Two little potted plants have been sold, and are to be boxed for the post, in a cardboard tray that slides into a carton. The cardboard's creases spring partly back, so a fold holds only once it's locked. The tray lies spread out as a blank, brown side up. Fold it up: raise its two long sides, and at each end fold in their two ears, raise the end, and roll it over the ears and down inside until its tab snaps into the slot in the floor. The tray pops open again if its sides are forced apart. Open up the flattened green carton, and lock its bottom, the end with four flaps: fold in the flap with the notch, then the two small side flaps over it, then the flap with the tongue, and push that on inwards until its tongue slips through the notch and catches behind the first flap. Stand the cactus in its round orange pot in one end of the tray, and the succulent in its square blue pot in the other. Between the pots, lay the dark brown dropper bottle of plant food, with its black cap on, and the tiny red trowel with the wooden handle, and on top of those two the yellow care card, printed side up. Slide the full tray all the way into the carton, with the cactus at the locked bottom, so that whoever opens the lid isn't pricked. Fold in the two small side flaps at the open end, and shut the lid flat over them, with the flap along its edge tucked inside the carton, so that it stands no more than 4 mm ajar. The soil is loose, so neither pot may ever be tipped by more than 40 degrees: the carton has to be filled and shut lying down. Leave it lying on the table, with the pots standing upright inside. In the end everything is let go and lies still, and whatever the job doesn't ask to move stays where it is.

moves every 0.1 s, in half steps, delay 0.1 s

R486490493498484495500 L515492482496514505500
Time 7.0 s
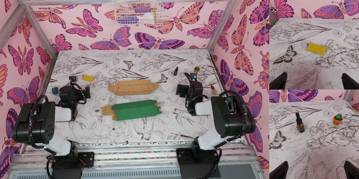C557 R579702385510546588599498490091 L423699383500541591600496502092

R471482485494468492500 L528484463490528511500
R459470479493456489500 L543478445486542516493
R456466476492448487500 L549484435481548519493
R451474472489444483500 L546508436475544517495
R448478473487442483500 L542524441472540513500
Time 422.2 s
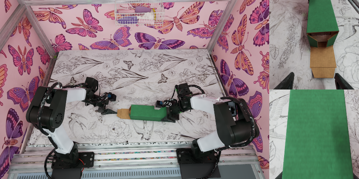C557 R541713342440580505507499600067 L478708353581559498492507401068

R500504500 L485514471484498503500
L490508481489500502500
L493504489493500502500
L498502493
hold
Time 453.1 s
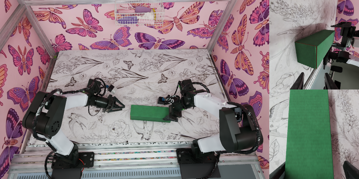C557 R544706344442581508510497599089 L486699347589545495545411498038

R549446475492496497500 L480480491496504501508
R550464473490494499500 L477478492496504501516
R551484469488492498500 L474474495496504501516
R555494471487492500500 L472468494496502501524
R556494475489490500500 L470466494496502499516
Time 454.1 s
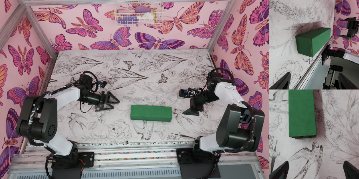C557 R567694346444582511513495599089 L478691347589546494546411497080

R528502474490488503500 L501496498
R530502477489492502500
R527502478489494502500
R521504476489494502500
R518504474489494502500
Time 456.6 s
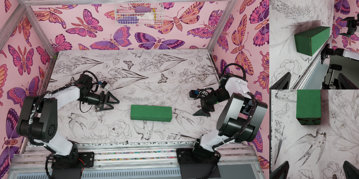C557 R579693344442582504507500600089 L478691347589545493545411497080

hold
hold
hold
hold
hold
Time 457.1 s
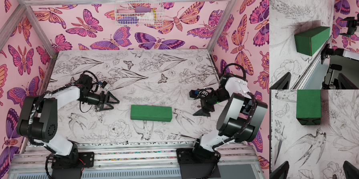C557 R579693344442582504507500600089 L478691347589545493545411497080

hold
hold
hold
hold
hold
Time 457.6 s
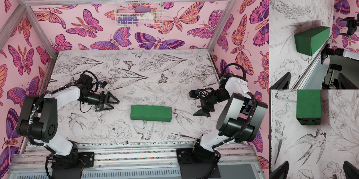C557 R579693344442582504507500600089 L478691347589545493545411497080

done
